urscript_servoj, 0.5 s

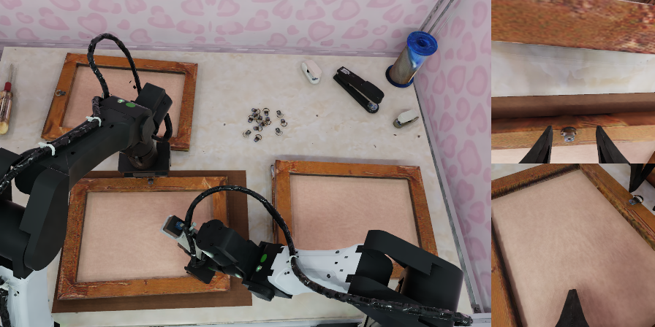R joints 62 100 38 20 0 0, 196 60 38, 34 65 -68, 88 -47 -1, 0. L joints -24 119 87 -54 3 -25, 362 132 40, 2 -6 -100, 0 -100 6, 45. Camera -8 11 863, 43 -10 -90, -4 -100 9
servoj([1.0743, 1.7535, 0.6623, 0.3478, -0.0040, 0.0000]) # right
rq_move(255) # right
servoj([-0.4232, 2.0733, 1.5101, -0.9497, 0.0464, -0.4291]) # left
rq_move(132) # left

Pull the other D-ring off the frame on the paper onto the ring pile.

servoj([1.0729, 1.7843, 0.5486, 0.4899, -0.0075, -0.0084]) # right
servoj([-0.4478, 2.0989, 1.5027, -0.9968, -0.0254, -0.4685]) # left
rq_move(129) # left
